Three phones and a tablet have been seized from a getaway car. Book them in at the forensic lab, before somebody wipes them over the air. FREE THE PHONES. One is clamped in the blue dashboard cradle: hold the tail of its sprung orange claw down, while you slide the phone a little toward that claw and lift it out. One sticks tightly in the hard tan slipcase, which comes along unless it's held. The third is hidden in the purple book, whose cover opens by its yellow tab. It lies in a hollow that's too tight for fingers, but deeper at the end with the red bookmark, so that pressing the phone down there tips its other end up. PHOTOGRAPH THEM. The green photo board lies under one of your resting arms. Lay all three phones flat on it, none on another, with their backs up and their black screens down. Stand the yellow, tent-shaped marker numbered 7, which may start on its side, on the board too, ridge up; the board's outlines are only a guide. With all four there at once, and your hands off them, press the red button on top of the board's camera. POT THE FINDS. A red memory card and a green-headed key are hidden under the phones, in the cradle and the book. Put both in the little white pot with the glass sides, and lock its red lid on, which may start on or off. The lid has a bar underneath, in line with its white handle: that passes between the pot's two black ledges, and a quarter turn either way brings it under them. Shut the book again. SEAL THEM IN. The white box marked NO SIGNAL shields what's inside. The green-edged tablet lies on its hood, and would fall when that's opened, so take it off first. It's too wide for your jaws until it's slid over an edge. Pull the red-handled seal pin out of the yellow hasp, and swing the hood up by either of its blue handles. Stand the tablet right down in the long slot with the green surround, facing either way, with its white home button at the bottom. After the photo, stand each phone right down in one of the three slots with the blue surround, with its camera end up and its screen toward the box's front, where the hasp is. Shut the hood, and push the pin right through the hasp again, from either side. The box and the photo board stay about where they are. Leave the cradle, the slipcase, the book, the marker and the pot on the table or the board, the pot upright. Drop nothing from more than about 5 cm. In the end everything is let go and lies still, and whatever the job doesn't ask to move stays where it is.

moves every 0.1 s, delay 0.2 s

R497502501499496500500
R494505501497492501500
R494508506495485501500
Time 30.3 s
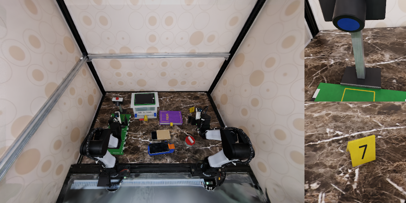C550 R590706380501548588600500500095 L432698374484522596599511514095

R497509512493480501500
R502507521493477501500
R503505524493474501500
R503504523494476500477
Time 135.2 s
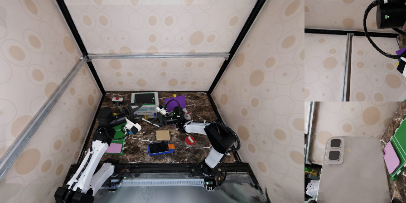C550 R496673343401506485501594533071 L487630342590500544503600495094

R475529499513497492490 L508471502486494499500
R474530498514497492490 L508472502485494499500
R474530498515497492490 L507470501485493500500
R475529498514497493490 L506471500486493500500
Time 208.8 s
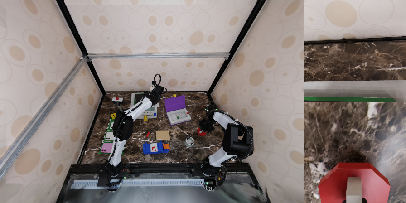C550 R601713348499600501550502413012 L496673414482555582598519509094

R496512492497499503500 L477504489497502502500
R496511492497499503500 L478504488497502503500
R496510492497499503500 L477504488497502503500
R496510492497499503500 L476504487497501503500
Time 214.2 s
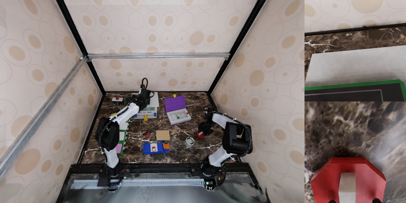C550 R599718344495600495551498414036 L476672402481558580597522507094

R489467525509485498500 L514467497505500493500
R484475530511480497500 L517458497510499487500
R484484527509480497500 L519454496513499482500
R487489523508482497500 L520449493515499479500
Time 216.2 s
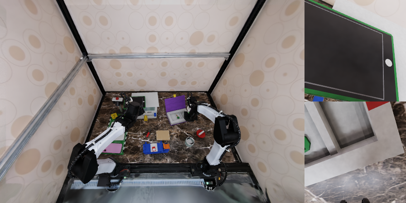C550 R573710371495599513599506491016 L472671374507553585589458519068

R471490535511472499500 L504442497528500456488
R471490534511473499500 L503442499529501456488
R472490534511474500500 L502441499529502457493
R474489530510478500500 L500439501530502457500
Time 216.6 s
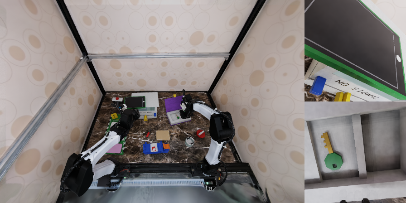C550 R566710378493598517598504517016 L468676369515545588573435521050

R477489527509482500500 L499437501531503458500
R482488521508488501500 L497434503532504459500
R487489517507492501500 L496432503533504460500
R491489513506496502500 L503426505532505468500
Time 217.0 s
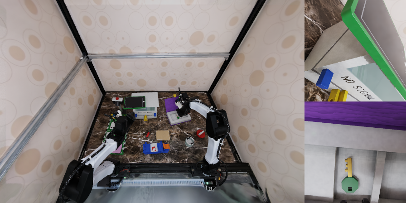C550 R560710384490598520593502536016 L462682366520535591550416521046

R492489513506497502500 L510423506530506476500
R492489513505498502500 L514422507528506483500
R492489512505498502500 L512427506526505487500
R493491511505499502500 L502437505526504482500
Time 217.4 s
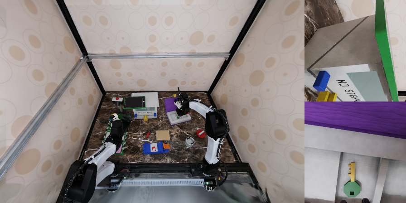C550 R559710385490597520592501540016 L459682366524524594531406516046

R495495505503499501500 L492443506526503476500
R497497502 L485455507523501476500
R499498501 L487460506520501479500
R500498501 L493454506522502482500
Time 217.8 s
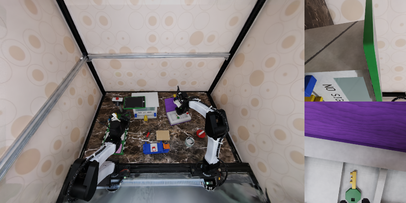C550 R558708388488596524591501541016 L456680367525517595520403512046

R500498501 L499448505523503487500
R500498501 L501451504521503490500
R500498501 L501453504519502493500
L500457504518501494500
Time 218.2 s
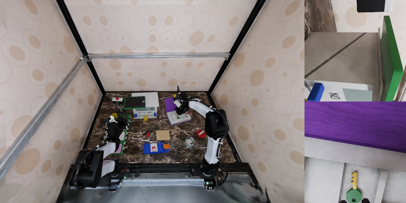C550 R557708388488596524591501542016 L452684369524514596506401513046

L500461504516501495500
L500463504516501495500
L501460504516501496500
L502461504516501497500
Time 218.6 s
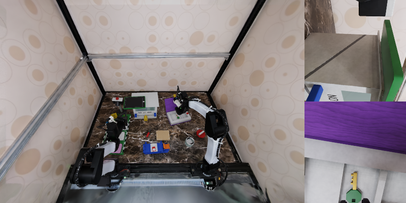C550 R557708388488596524591501542016 L450684369524513596502401513046

L503461504515501498500
L503461504516501498500
L503461504516501498500
L503461504516501498500
L503460504516501498500
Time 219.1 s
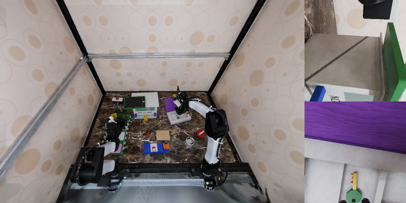C550 R557708388488596524591501542016 L450685369523514596502401514046

L503459504516501498500
L503460504516501498500
L502461504515501498500
L502464504514501499500
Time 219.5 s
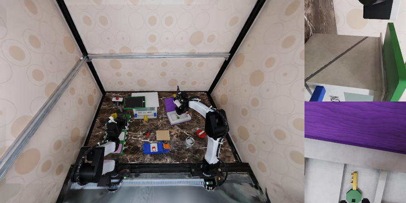C550 R557708388488596524591501542016 L450685369523514596501401514046

L502469503512501499500
L502477503509501500500
L501486502506500500500
L500494501
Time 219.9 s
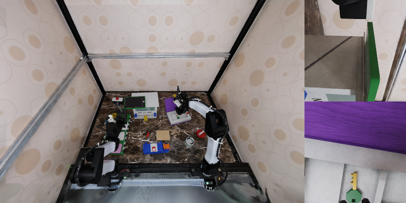C550 R557708388488596524591501542016 L450678370524504597500400505046

hold
hold
L500504500
L500504500
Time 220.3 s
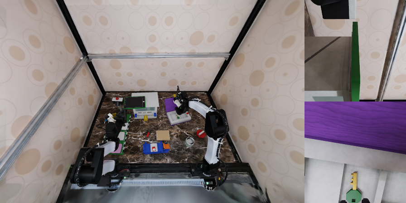C550 R557708388488596524591501542016 L450675370524499597500400499046

L500504500
L500504500
L500504500
L500504500
L500504500
L500504500
L500503500
L500502500
L500502500
hold
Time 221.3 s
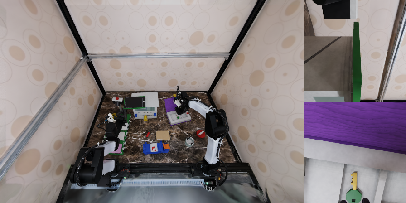C550 R557708388488596524591501542016 L450675371524500597500400500046

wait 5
R500501502501501500505
R500502505503502501505
R500510505503503501500
R500517504503505501500
R502524499501505500500
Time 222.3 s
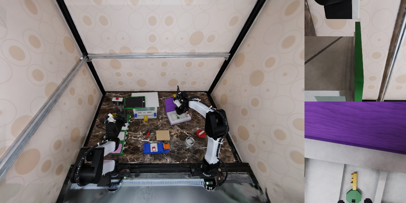C550 R557708389488596525591501541020 L450675371524500597500400501046

R502526496500504500500
R501523497500503500500
R500521498
R500520498499501500500
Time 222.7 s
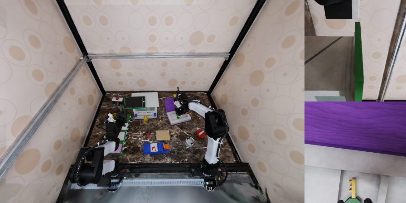C550 R557712388488596527592501538020 L450675371524500597500400500046

R500520498
R501522497497501499500
R501525496496501499500
R501525495496501499500
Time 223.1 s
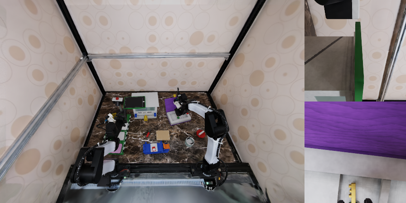C550 R557713389488595529593501538020 L450675371524500597500400501046

R501523494496501499500
R501521494496501499500
R501520494496501499500
R502520493496500499500
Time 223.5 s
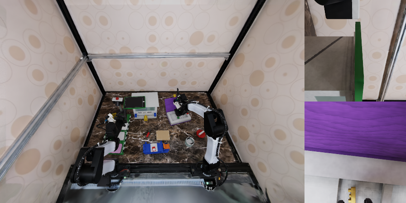C550 R557715389488595528593501537020 L450675371524500597500400501046

R502519493496500499500
R501518493496500499500
R502518493496500499500
R502518494497500499500
R502516494497500499494
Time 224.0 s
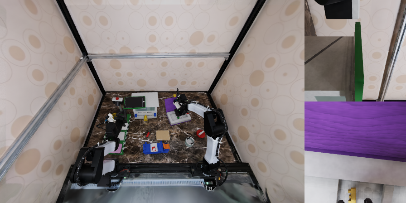C550 R557716389488595528593501537020 L450675371524500597500400501046

R501510496498500499494
R500503500500500500490
R500503499499500500492
R500503499499500500494
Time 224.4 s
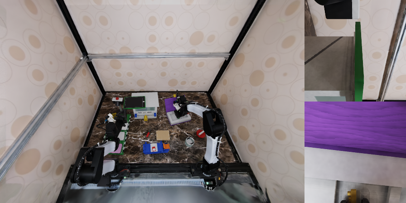C550 R557719388489596526593501537013 L450675371524500597500400501046

R501503499499501499495
R501503499499501499495
R501503499499501499495
R501503499499500499504
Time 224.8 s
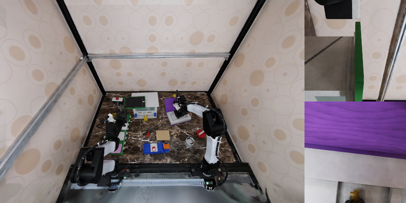C550 R557719388488596526593501537007 L450675371524500597500400501046

R501503499
R501503499
R501503499
R501502499
R501502499
R501502499
R501502499
R501502499
R501502499
R501502499
R501502499
R501502499
R501503499
R501502499
R502502497
R502501495498500499500
R503496494497500499500
R503491493496501499500
R504483493497502499500
R505476493498504499500
R506470491500509499500
R506465490502514500500
R508461482504520501500
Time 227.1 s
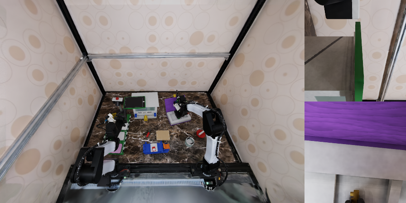C550 R558719386491597522594501535007 L450675371524500597500400501046

R509459476506524501500
R511462466504526501500
R513467460502528501500
R512472464503528501500
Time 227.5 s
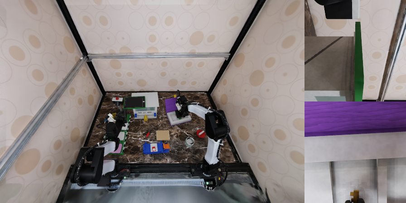C550 R560714382497597525598499517007 L450675371524500597500400501046

R512473467504529501500
R512473468505529501500
R512474467505529501500
R513476466505529501500
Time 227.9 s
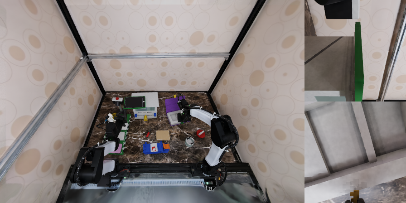C550 R563711369504597523600497492007 L450675371524500597500400501046

R513478466505530501500
R514480466505530501500
R514482466504530501500
R514483466504529501500
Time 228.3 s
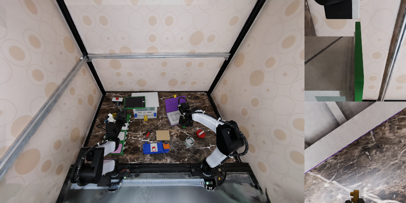C550 R566708358511597521594497466007 L450675371524500597500400501046

R514485465504529500500
R514487464504529500500
R514488464504530500500
R515489464504530500500
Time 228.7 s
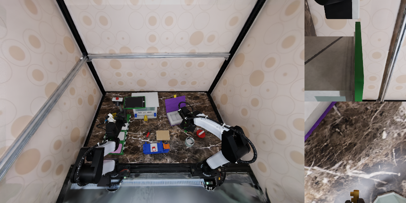C550 R568707348517597518581497442007 L450675371524500597500400501046

R515490465504529500500
R513491474503521499500
R511492477503519499500
R510494480504517500500
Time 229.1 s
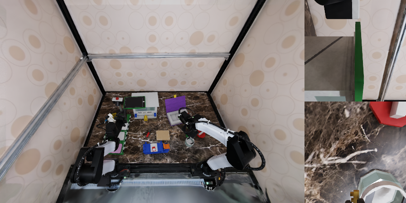C550 R571707338521597515563498423007 L450675371524500597500400501046

R510494479504515500500
R508496483504513500500
R506497488504510500500
R505499491504507500500
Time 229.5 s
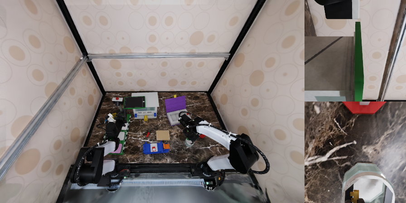C550 R572707332523597512550499414007 L450675371524500597500400501046

R505499495504504500500
R504499498504502501500
R503498500504501501500
R504497499503500500500
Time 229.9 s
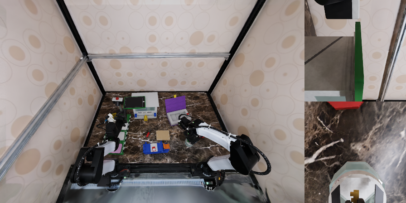C550 R573710329524597511545499411007 L450675371524500597500400501046

R505496498
R505494498
R505494499
R504492500
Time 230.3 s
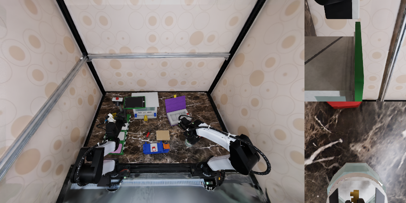C550 R573711329524597511544499410007 L450675371524500597500400501046

R504492500
R504492499
R504492499
R504493499
R504496498
